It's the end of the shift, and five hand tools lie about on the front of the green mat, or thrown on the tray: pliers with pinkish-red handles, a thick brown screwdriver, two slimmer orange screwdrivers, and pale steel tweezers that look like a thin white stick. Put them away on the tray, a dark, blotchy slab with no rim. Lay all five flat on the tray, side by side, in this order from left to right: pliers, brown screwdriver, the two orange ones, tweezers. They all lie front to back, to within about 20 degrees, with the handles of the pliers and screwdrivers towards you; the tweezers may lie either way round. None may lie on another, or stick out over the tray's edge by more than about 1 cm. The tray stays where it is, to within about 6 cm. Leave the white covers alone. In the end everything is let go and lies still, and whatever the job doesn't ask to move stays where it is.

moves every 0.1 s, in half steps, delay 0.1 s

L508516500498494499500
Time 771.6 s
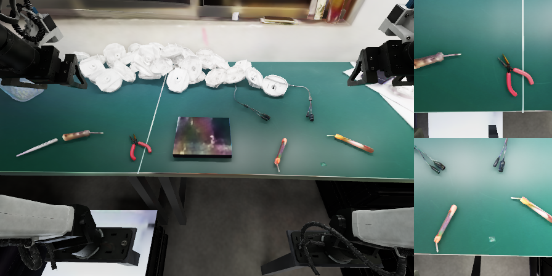C551 R587565339502587549600499497094 L411569343502589545600499498094

L518534503496486501500
L540576506490468499500
L557600511489454501500
L569622515492436500500
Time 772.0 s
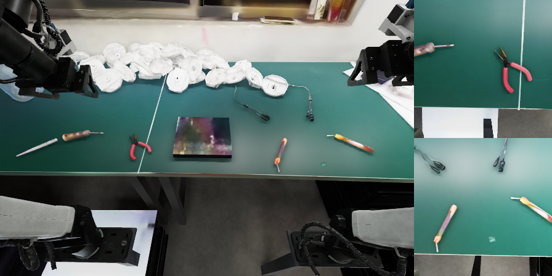C551 R587565339502587549600499497094 L418582342500594534600498504094

L567628521496422501500
L563626528498416499500
L560626535499416497500
L544598534501428496500
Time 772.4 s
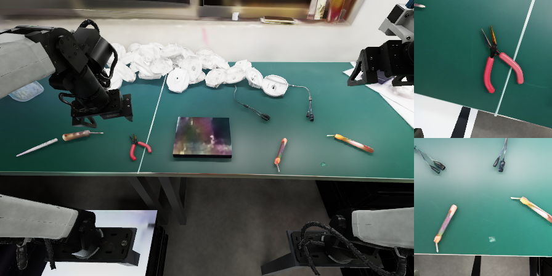C551 R587565339502587549600499497094 L431605343490597522594502534094

L531570528505442497500
L512530521509460499500
L504510514508476500500
L496504505503486503500
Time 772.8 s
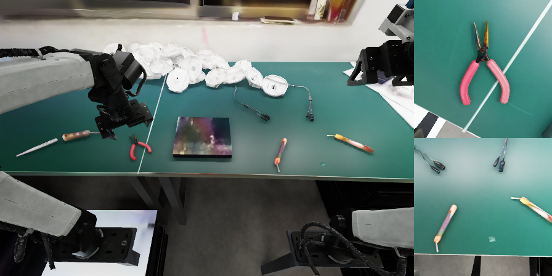C551 R587565339502587549600499497094 L436613346488597521585500552094

L496504501501492504500
L494504498501496504500
L494504498
L497504497
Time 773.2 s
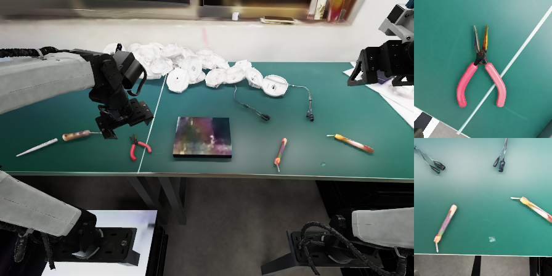C551 R587565339502587549600499497094 L436613346487597522583498555094

L497504497
L499502497
L499502497
hold
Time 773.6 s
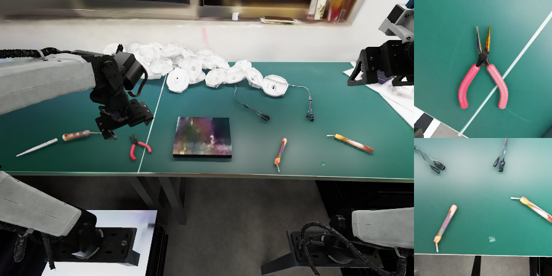C551 R587565339502587549600499497094 L435613346486596522583500556094

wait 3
L504514493
L506528487
L511562478
L516582476
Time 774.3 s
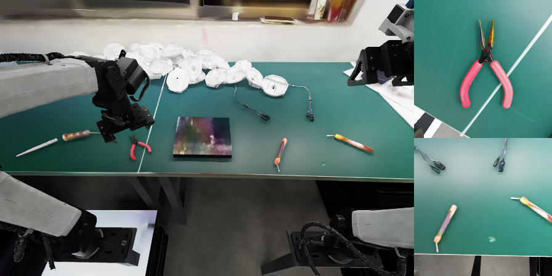C551 R587565339502587549600499497094 L436617344485597520583502555094

L511590493
L506586514509498497500
L503566537512498495500
L500552540512498495500
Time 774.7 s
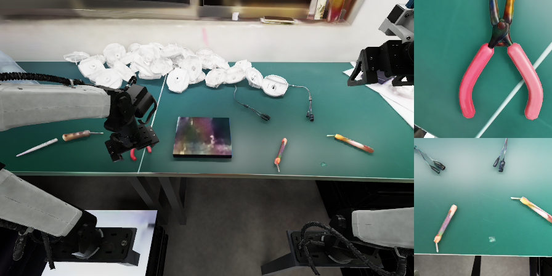C551 R587565339502587549600499497094 L436635339484597516584505554094

L501530536512498495500
L497518530509500497500
L495508522507500498500
L494506513
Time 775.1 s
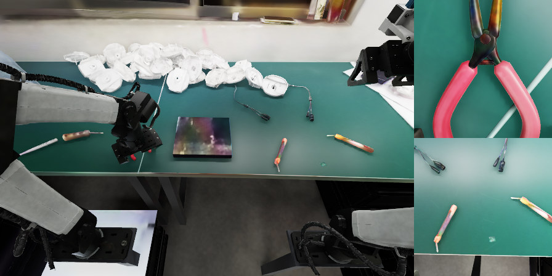C551 R587565339502587549600499497094 L437639343485597521583501555094

L494506506
L492506504
L492506504
L492506504
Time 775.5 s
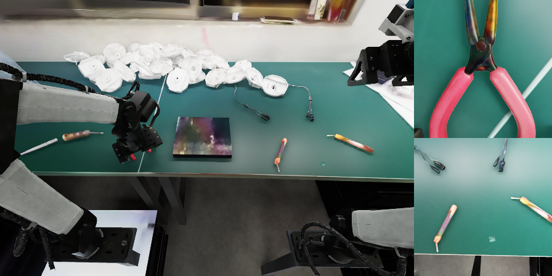C551 R587565339502587549600499497094 L437639343485596522583500555094

L495506503
L495506503
L496506501
L498504499
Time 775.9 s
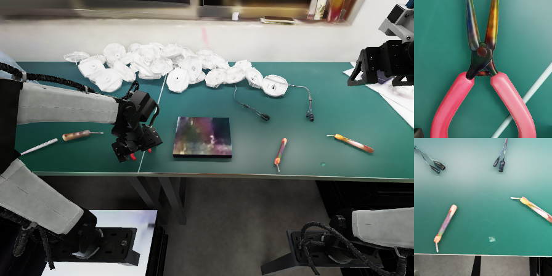C551 R587565339502587549600499497094 L436639344485596522583501555094

L501506496
L504506495
L504504495
L504502495
L504498495
L504498495497500497460
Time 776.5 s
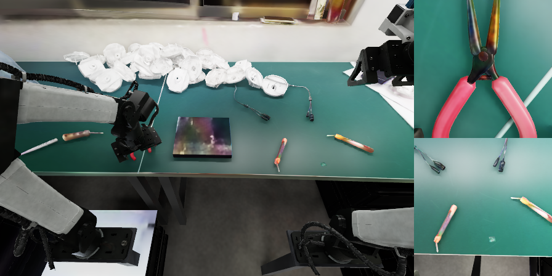C551 R587565339502587549600499497094 L436639344484596523583501555094

L504498495497500497460
L504498495497500497460
L506498494497500497460
L506500494497500497460
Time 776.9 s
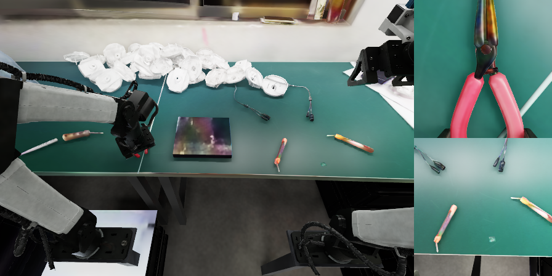C551 R587565339502587549600499497094 L436639344484596523583501555050

L506500494497500497460
L506498494497500497460
L506500494
L506498495
L505498497
L505498497
L505498497
L503498497
L503498497
L503498497
L503498497
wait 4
L504486495
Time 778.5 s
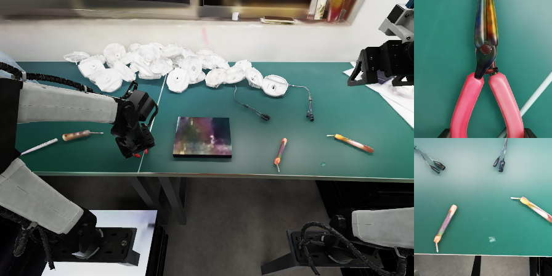C551 R587565339502587549600499497094 L436639344484596523583500556050

L505472491
L513438485500504500490
L518404483503506503490
L557382492509522505490
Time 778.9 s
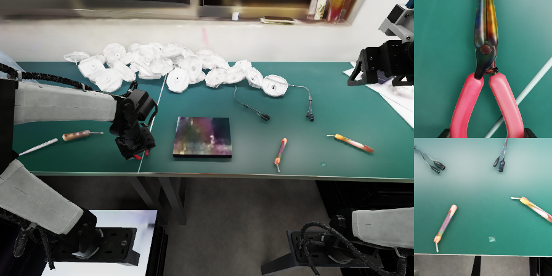C551 R587565339502587549600499497094 L439635340488598517584501555050

L588376500513538506490
L620414505512556508490
L633448510510566509490
L622480519509566511490
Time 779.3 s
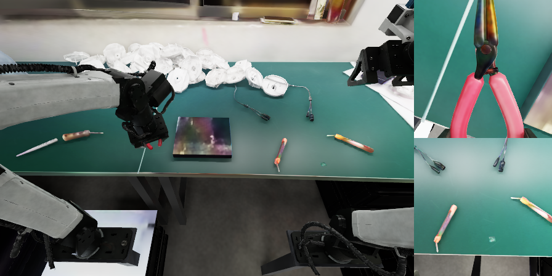C551 R587565339502587549600499497094 L459619340497597523595496532050

L613498528509564511490
L581498529512550510490
L561492533515540507490
L534488531517526505490
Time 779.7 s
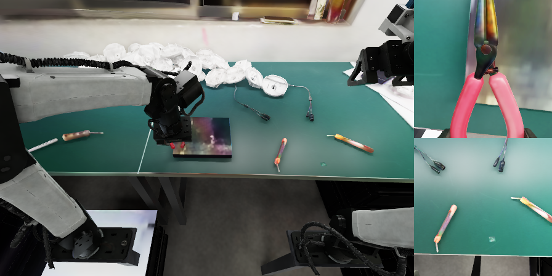C551 R587565339502587549600499497094 L474621340500598521600498506050

L520488531517516505490
L511488531516510503490
L511488533516508503490
L511488533516508503490
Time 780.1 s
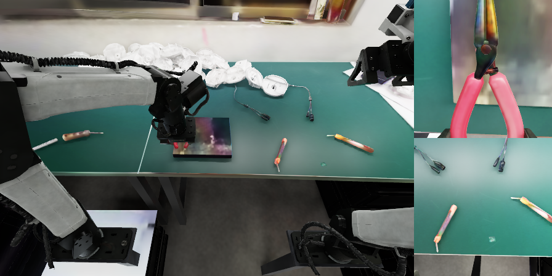C551 R587565339502587549600499497094 L475621340501598521600499502050

L509488532518506503490
L506490529516504503490
L503494524513502504490
L504494522512502502490
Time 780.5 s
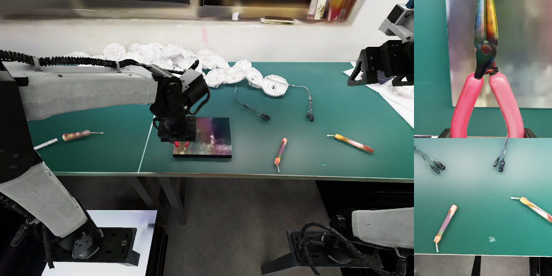C551 R587565339502587549600499497094 L475620341500597523600500499050

L504494516508500500490
L503496509
L501498504
hold
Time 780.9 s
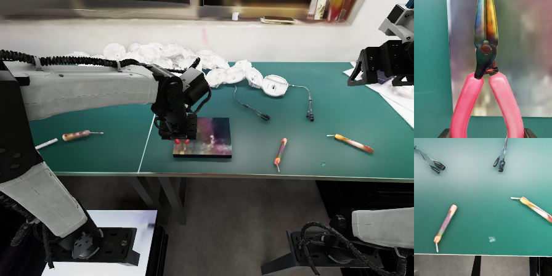C551 R587565339502587549600499497094 L476619343500596527600500499050

hold
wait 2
L499514502500502500490
L500526506500504500490
L499546510
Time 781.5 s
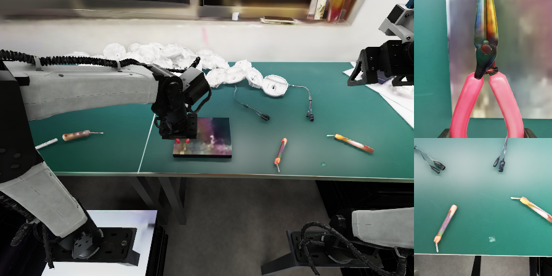C551 R587565339502587549600499497094 L477619344501596528600500498050

L495566511497506501490
L489570507495504503490
L491562508
L491544508
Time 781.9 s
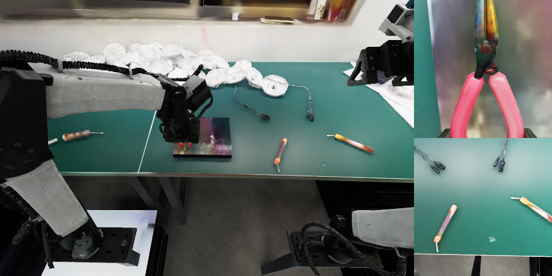C551 R587565339502587549600499497094 L477626346501596528600501496050

L492536506
L489532501
L487532496
L485528493495498503490
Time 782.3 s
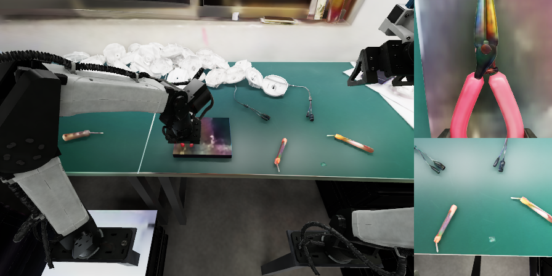C551 R587565339502587549600499497094 L478630348502596530600500495050

L484524491493498502490
L484522491493498502490
L484520491493498502490
L484520491493498502490
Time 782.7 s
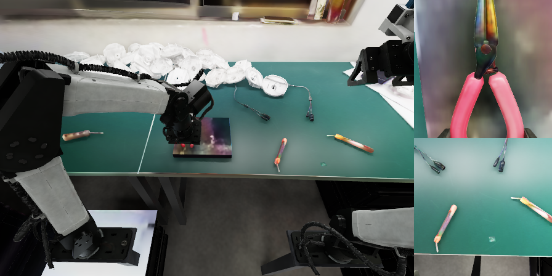C551 R587565339502587549600499497094 L478631348502596529600500495050

L486516491493498502490
L492512491
L498506493
L500502494
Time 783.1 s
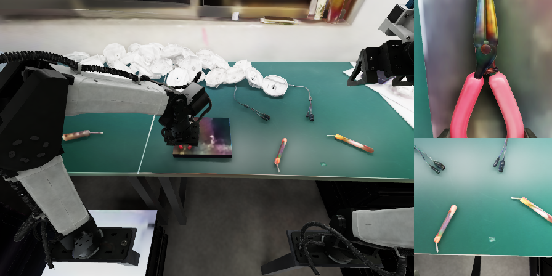C551 R587565339502587549600499497094 L476633347500596528600501496050

L501500496
hold
hold
hold
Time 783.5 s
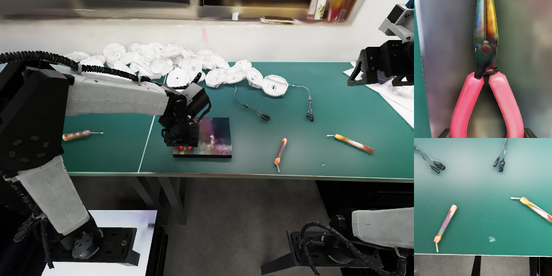C551 R587565339502587549600499497094 L477633347501596527600500496050

hold
L498498499500500500514
L498498499500500500508
L498500499500500500514
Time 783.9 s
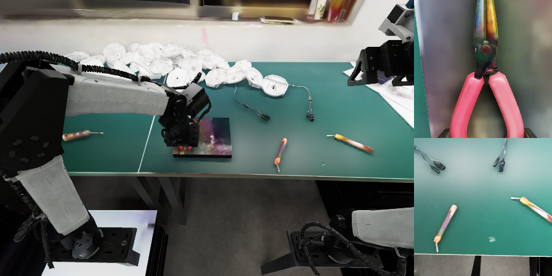C551 R587565339502587549600499497094 L477633347501596527600500496060

L498500499500500500505
L498500499502500501512
L500500500502500501509
L500500500502500501519
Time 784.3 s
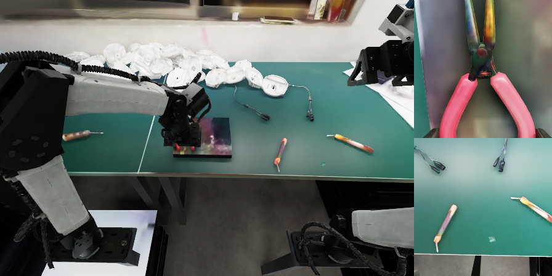C551 R587565339502587549600499497094 L476633347501596526600500496072

L500498500502500501515
L500498500502500501508
hold
hold
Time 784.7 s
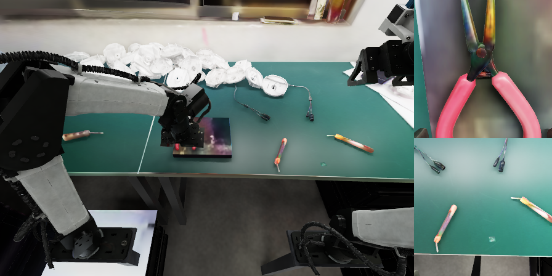C551 R587565339502587549600499497094 L476633347500596527600501496087

hold
L501496503
L501496503
L499496504
L499498504
L499498502
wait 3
L499484496
L499470491
L498422480
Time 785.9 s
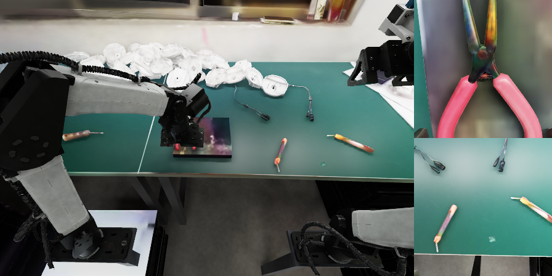C551 R587565339502587549600499497094 L476633347500596527600501496087

L497376470
L461352471498514499500
L422354474497526501500
L366412480492544506491
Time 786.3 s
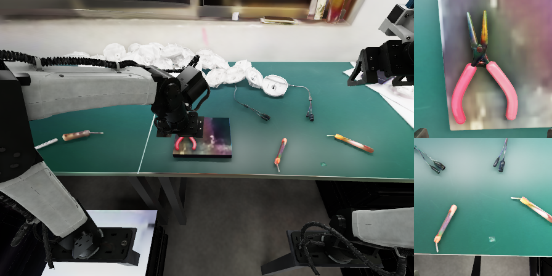C551 R587565339502587549600499497094 L474613346505594533600498492087

L335464493486558510491
L329506498484572510489
L340528495482584509494
L354522497484592504492
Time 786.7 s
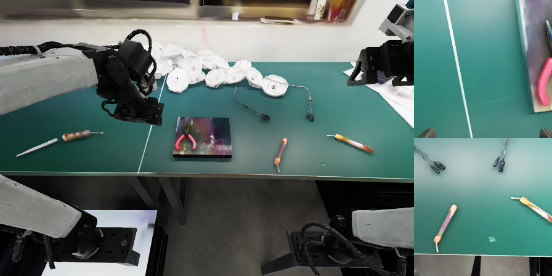C551 R587565339502587549600499497094 L442609350503596529597504475073

L363510504489594496494
L368504507491596495491
L372500515492598493494
L374498522494598492492
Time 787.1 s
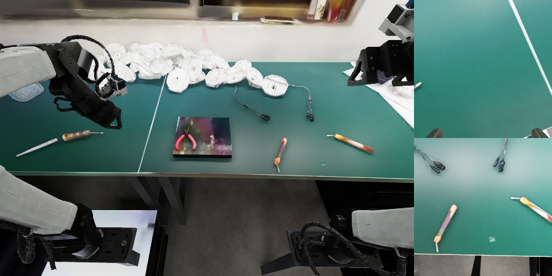C551 R587565339502587549600499497094 L412611353508597523583506444062

L372496521495596490495
L373498517493594487491
L374500514492592485494
L398502506493584483493
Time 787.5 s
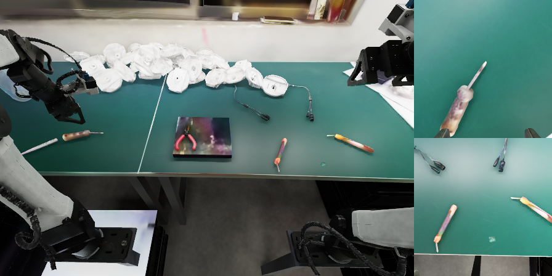C551 R587565339502587549600499497094 L384610360512598517557508418052

L421502499491574482500
L464504487489558480500
L493504483490544478500
L518506476488528477500
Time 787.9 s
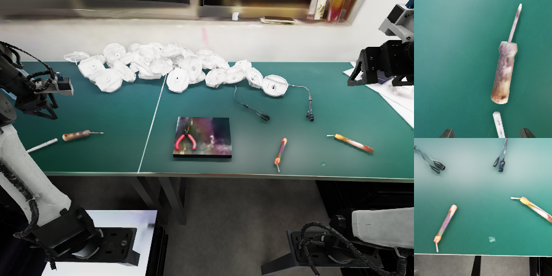C551 R587565339502587549600499497094 L367610363514598513531508405048

L528506477488518477500
L529508482490510478500
L528510484490504478500
L527510487490502478500
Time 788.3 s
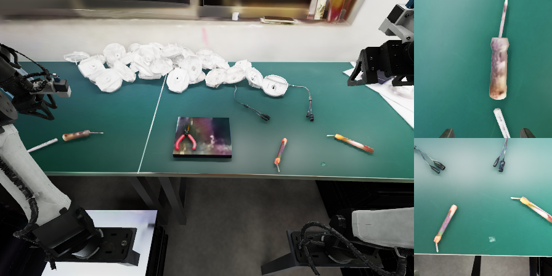C551 R587565339502587549600499497094 L368609362515598511525507403048

L525510487492502479500
L523510488491500481500
L521504488494500486500
L515498492497500491500
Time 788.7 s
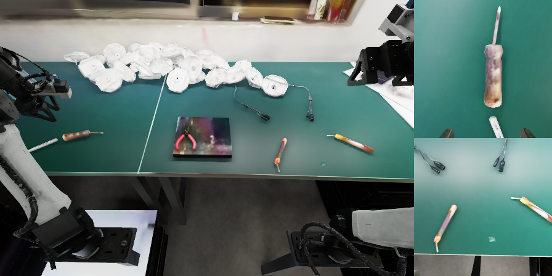C551 R587565339502587549600499497094 L370611361522597508525502403048

L510496495
L505498497
hold
hold
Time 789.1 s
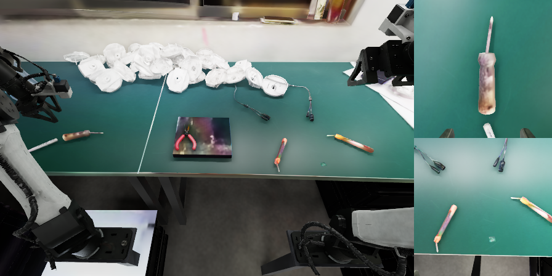C551 R587565339502587549600499497094 L371611360525597507525501403048

hold
L496514501
L494530500
L494568500
L491600503501498503500
L493612515506498506500
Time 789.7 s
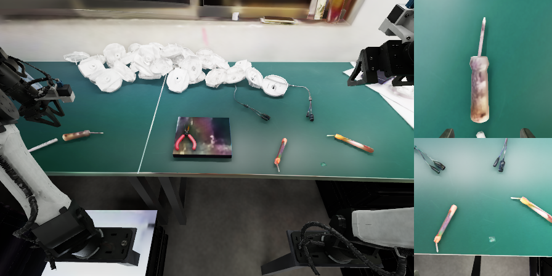C551 R587565339502587549600499497094 L373619357529596502525494403048

L494608527512498510500
L494588534515498513500
L495570536513498512500
L496550534512498510500
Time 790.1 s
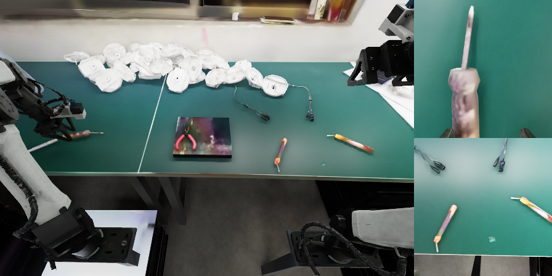C551 R587565339502587549600499497094 L373633357528596503525496403048

L499542529508498509500
L500534521506496506500
L501528517503496505500
L502522513
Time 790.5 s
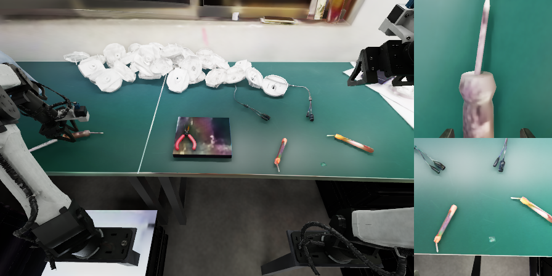C551 R587565339502587549600499497094 L373635359526596506525499403048

L502518513
L503518511
L503518511
L503518509
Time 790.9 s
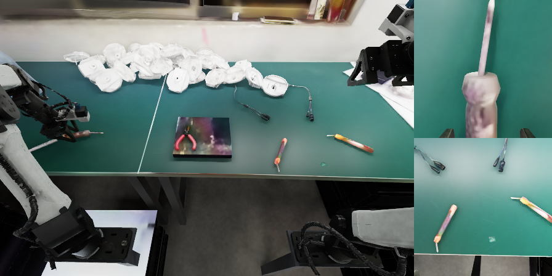C551 R587565339502587549600499497094 L373636360525597507525500403048

L501514504
L497506501
L496502499
L497500497
